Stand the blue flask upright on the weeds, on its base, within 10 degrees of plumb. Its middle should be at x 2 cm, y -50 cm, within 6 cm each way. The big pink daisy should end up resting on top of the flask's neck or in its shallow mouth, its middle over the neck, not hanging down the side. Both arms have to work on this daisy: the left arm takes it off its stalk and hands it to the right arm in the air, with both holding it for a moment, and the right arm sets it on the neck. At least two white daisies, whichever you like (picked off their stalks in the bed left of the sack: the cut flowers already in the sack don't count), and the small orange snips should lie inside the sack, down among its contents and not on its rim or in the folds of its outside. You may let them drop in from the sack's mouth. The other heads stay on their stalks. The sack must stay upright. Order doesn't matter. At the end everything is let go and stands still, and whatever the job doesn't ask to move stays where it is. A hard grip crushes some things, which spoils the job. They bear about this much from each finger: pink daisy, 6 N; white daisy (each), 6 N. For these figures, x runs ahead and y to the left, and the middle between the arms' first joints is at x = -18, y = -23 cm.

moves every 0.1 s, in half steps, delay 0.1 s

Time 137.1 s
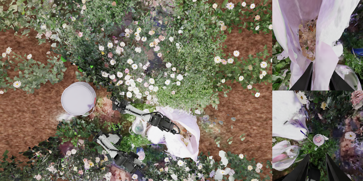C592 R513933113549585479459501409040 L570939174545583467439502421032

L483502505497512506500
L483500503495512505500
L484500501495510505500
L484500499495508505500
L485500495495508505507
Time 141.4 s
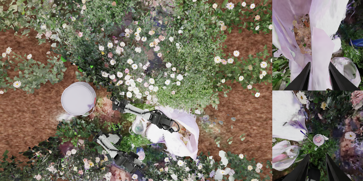C592 R513933113549585479459501409040 L564940178536587466432500427043

L486442500494504499500
L484434497490504496500
L483444493487504496500
L480436486477504490500
L475418481469504480500
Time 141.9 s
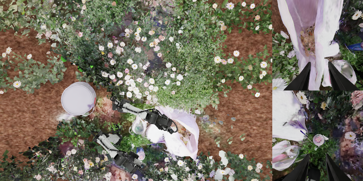C592 R513933113549585479459501409040 L565926177546579461432504427043

L468416486471504479500
L463420493477504480500
L472446497484504487500
L487478496490504496500
L495496493494504501500
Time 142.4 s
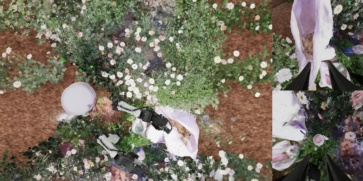C592 R513933113549585479459501409040 L561914177554569452432502427043

L497500493494504501500
L497500493496504501500
L495498493496504501500
L495490495
L496492497
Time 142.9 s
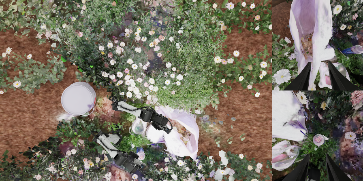C592 R513933113549585479459501409040 L561915176553569451431501427043

L496492497
L498492500
L498494500
L498494500
L498496500
L500496500
hold
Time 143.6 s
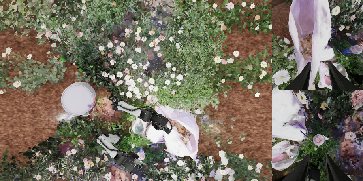C592 R513933113549585479459501409040 L560914176553568450431500428043

hold
hold
hold
hold
hold
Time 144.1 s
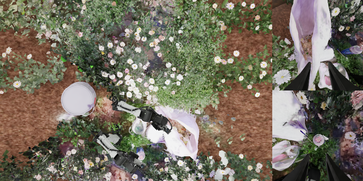C592 R513933113549585479459501409040 L560914176553568449431500428043

hold
hold
hold
hold
hold
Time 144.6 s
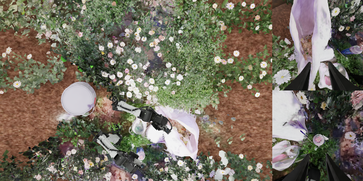C592 R513933113549585479459501409040 L560914176553568449431500428043

hold
hold
hold
hold
hold
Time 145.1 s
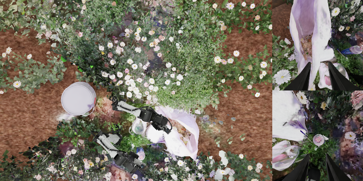C592 R513933113549585479459501409040 L560914176553568449431500428043

done
